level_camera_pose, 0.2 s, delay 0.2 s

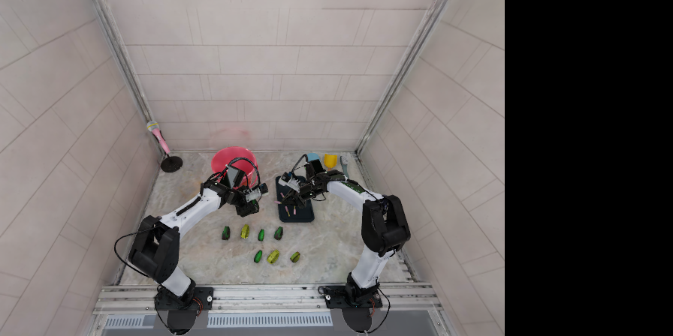R 141 769 460, -76 65 -3, -26 -36 -90, 5. L 10 751 437, 58 78 23, -26 -9 96, 61. Camera 892, 0 76 65, 100 0 0
R535692365424565497474464410005 L502688359558578523474491596061

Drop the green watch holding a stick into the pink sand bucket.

R525686365426560470506461408000 L504687363559576527472487595050
